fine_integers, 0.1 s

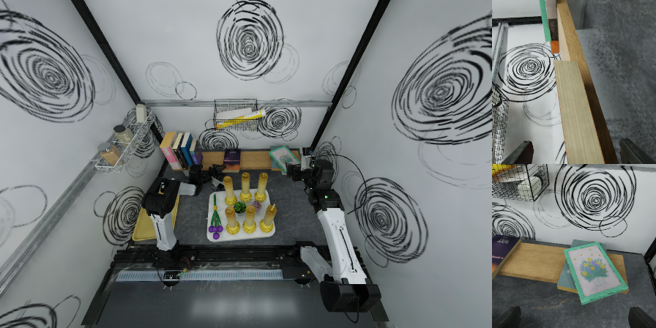R 335 -278 346, 93 16 -33, 17 -98 0, 90. L 454 92 121, 56 -81 -18, -7 17 -98, 72. Camera -110 -40 885, 63 -1 -78, -1 -100 0
33550,-27844,34638,-24773,-2155,-17498,8968,45377,9239,12114,-6027,20612,-16944,7241

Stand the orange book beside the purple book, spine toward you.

33559,-27842,34664,-24764,-2158,-17511,8977,46802,8718,11499,-6582,20729,-16806,7253
